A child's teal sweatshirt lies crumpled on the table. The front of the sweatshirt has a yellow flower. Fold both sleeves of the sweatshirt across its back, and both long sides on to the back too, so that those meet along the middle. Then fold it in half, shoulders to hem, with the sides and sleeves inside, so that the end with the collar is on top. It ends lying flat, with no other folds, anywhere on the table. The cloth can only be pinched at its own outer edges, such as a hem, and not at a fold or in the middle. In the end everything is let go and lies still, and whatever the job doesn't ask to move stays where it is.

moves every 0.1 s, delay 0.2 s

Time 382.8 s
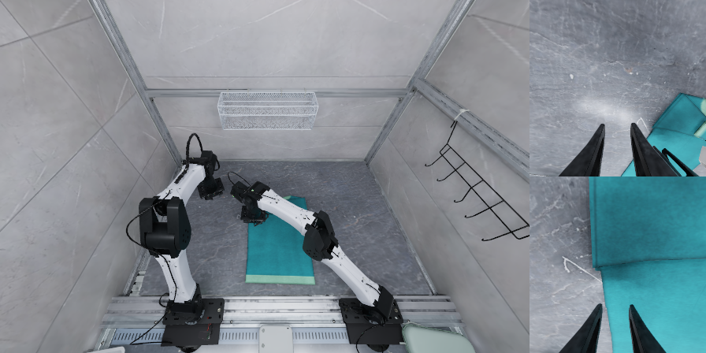C550 R489691342490599506599510497034 L448675364501599514591494541033

R485500497503497504500
R486500498503498504500
R490501498503498503500
R491497499502499503500
R493495500502499502500
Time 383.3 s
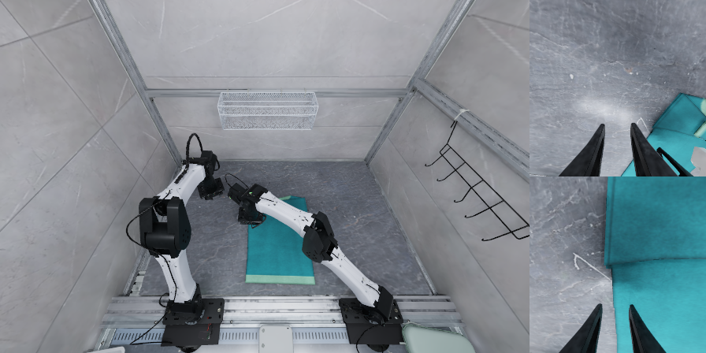C550 R485691341487599508599513500034 L448675364501599514591494541033

R493493500502499502500
R494493500502499502500
R494494500
R495495500
R496495501
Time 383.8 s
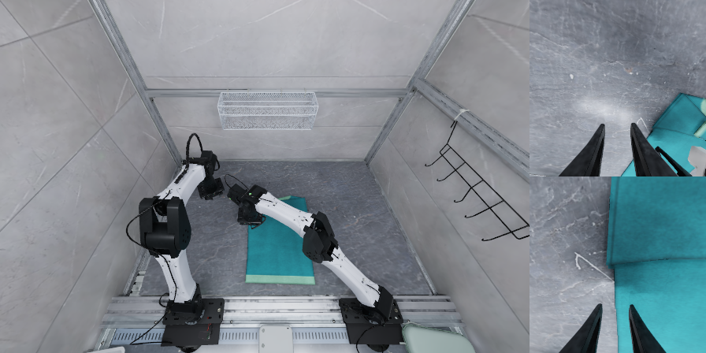C550 R484692340486599508599514500034 L448675364501599514591494541033

R498498501
hold
R500503501
R501507501
R501510500
